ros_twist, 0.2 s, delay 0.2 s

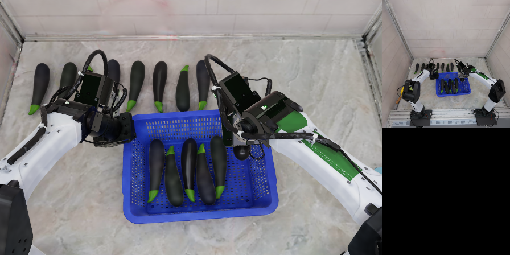R 334 -110 158, 34 -1 -94, -6 100 -3, 39. L 356 164 98, 23 -35 -91, -5 93 -37, 13. Camera 0 7 883, 43 0 -90, -1 -100 0

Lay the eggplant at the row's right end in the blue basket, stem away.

right_twist: {linear: {x: -0.053, y: 0.004, z: -0.201}, angular: {x: -0.02, y: 0.00, z: 0.02}}
right_gripper: {position: 0.033}
left_twist: {linear: {x: 0.000, y: 0.000, z: 0.000}, angular: {x: 0.00, y: 0.00, z: 0.00}}
left_gripper: {position: 0.007}
